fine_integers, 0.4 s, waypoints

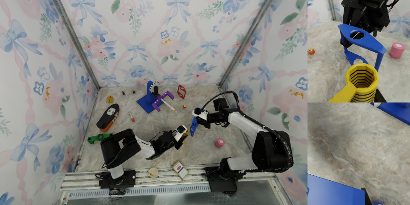R 289 -183 128, 25 68 -69, 96 -29 7, 7. L 200 -92 125, 49 -83 -26, -86 -51 3, 29. Camera -123 113 859, 62 -3 -78, -5 -100 1
28926,-18265,12761,-20324,-15547,-9262,725,20039,-9211,12522,18387,-10182,13786,2901

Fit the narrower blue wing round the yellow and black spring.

28068,-17531,13584,-20244,-15889,-9162,0,20036,-9210,12490,18445,-10189,13919,14
